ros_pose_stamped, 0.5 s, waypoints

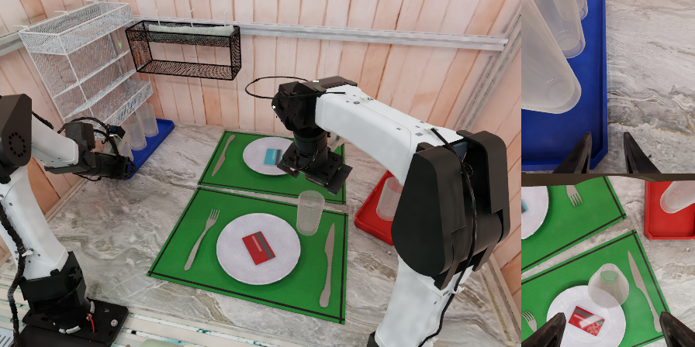R 315 -139 181, 31 -14 -94, -42 -91 0, 91. L 418 422 41, 74 -5 -68, -6 -100 1, 30. Camera -173 -117 627, 73 15 -67, 20 -98 0
right_pose: {position: {x: 0.3153, y: -0.1387, z: 0.1809}, orientation: {x: 0.962, y: -0.213, z: 0.168, w: 0.037}}
right_gripper: {position: 0.0912}
left_pose: {position: {x: 0.4177, y: 0.4222, z: 0.0409}, orientation: {x: 0.915, y: -0.027, z: 0.402, w: 0.017}}
left_gripper: {position: 0.0302}

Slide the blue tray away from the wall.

right_pose: {position: {x: 0.3152, y: -0.1387, z: 0.1806}, orientation: {x: 0.962, y: -0.213, z: 0.168, w: 0.037}}
right_gripper: {position: 0.0922}
left_pose: {position: {x: 0.4385, y: 0.4242, z: 0.0215}, orientation: {x: 0.909, y: -0.023, z: 0.416, w: 0.010}}
left_gripper: {position: 0.0300}
